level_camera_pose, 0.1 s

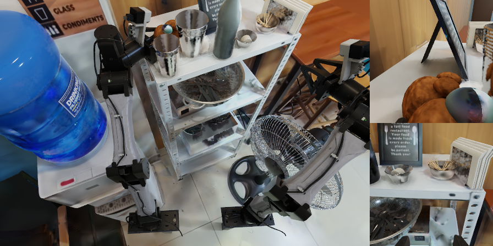R 333 421 415, -46 9 89, 89 0 46, 42. L -77 420 555, 72 1 69, 69 -1 -72, 50. Camera 458, -2 87 50, 100 2 0
R583605354454509589589500546042 L481605389572501569569499428050

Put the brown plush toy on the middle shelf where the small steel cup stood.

L481605389572501569569500428044
